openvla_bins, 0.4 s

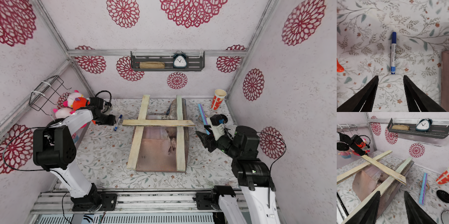R 151 81 559, -55 -36 76, 81 -44 38, 50. L -394 69 862, 3 28 96, 100 6 -5, 51. Camera 796, 0 -64 -77

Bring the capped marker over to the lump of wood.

128 128 128 128 128 129 136 129 131 137 128 129 127 135
